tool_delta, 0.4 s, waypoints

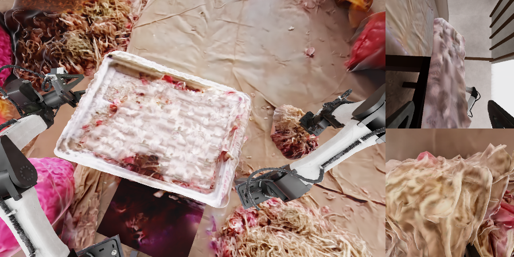R 583 858 241, 14 98 11, 67 -1 -74, 24. L -369 639 331, 84 7 54, 4 -100 6, 93. Camera 1015, 4 97 25, 100 -4 0

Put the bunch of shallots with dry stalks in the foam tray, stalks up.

R520483416502505496476 L511496491500507502501
